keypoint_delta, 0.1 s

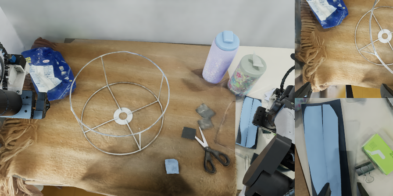R 438 818 373, 14 93 33, 91 1 -41, 36. L -298 573 306, 3 89 45, 100 -1 -5, 93. Camera 880, 2 87 50, 100 -2 0

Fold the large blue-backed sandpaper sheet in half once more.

R475428487484498514524498496
